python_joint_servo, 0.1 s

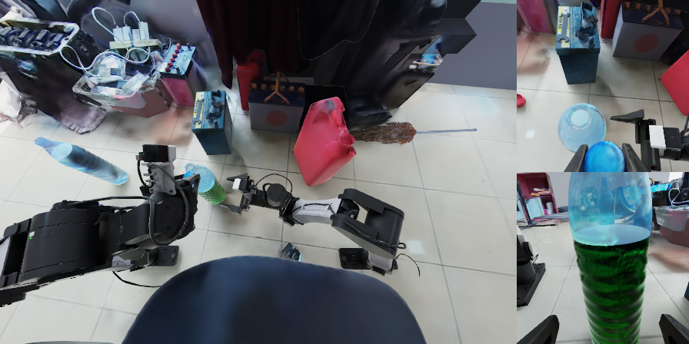R joints 62 123 57 65 -17 0, 214 113 146, 19 98 -2, 98 -19 -3, 90. L joints -75 76 92 -75 -45 -61, 191 164 341, 78 -15 -61, -9 -99 13, 30. Camera 51 -4 725, 38 1 -92, 1 -100 -1
right.servo_j([1.081, 2.148, 0.999, 1.136, -0.304, 0.009])
right.gripper.move(0.090)
left.servo_j([-1.306, 1.333, 1.603, -1.313, -0.783, -1.065])
left.gripper.move(0.030)

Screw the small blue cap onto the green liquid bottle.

right.servo_j([1.076, 2.135, 0.979, 1.192, -0.272, 0.005])
left.servo_j([-1.308, 1.356, 1.610, -1.423, -0.868, -1.059])
left.gripper.move(0.027)
